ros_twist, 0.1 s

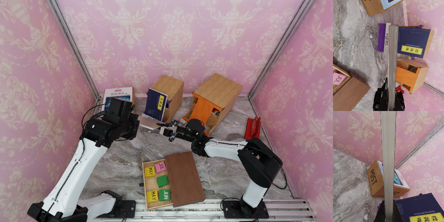R 323 100 231, 36 93 -2, 70 -26 67, 7. L 281 192 309, 63 -22 -74, 70 -25 67, 7. Camera -122 61 885, 63 0 -77, 0 -100 0

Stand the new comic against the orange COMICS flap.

right_twist: {linear: {x: 0.004, y: -0.012, z: 0.007}, angular: {x: -0.05, y: -0.11, z: 0.01}}
right_gripper: {position: 0.000}
left_twist: {linear: {x: 0.000, y: 0.000, z: 0.000}, angular: {x: 0.03, y: -0.01, z: 0.01}}
left_gripper: {position: 0.000}
